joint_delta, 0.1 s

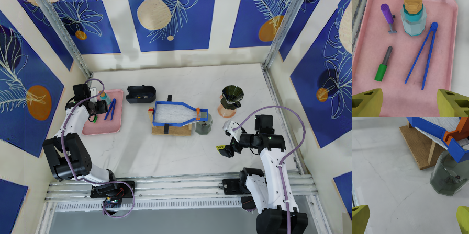R joints -8 42 37 -59 -51 -59, 169 -198 166, 37 73 -57, 89 -45 0, 85. L joints 14 86 61 -31 1 2, 377 397 136, 55 13 -82, 21 -98 -1, 51. Camera -177 -33 935, 52 4 -86, -1 -100 -5

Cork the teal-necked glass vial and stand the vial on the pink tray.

R500500500500500500501 L500411400647506494501
